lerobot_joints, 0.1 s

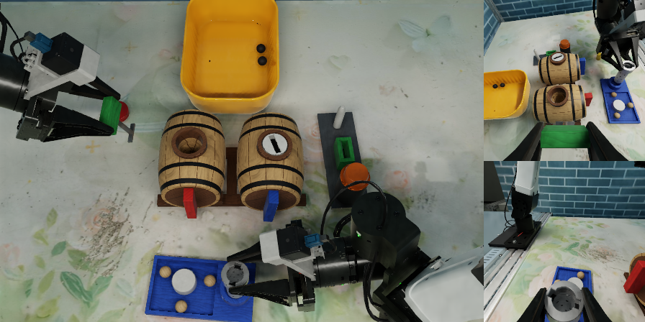R joints 38 103 21 68 -57 -13, 176 11 108, -10 99 -13, 99 10 1, 35. L joints 1 107 94 -80 58 99, 343 170 221, -1 -85 -53, -99 7 -8, 44. Camera 11 4 730, 46 0 -89, 0 -100 0
{"right_j1.pos": 38.5, "right_j2.pos": 102.5, "right_j3.pos": 20.6, "right_j4.pos": 68.4, "right_j5.pos": -56.7, "right_j6.pos": -12.9, "right_grip.pos": 38, "left_j1.pos": 1.5, "left_j2.pos": 107.2, "left_j3.pos": 94.4, "left_j4.pos": -80.5, "left_j5.pos": 57.9, "left_j6.pos": 99.4, "left_grip.pos": 48}

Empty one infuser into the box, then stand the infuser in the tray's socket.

{"right_j1.pos": 38.1, "right_j2.pos": 103.0, "right_j3.pos": 20.9, "right_j4.pos": 68.9, "right_j5.pos": -57.0, "right_j6.pos": -13.1, "right_grip.pos": 0, "left_j1.pos": 1.5, "left_j2.pos": 107.2, "left_j3.pos": 94.4, "left_j4.pos": -80.5, "left_j5.pos": 57.9, "left_j6.pos": 99.4, "left_grip.pos": 0}
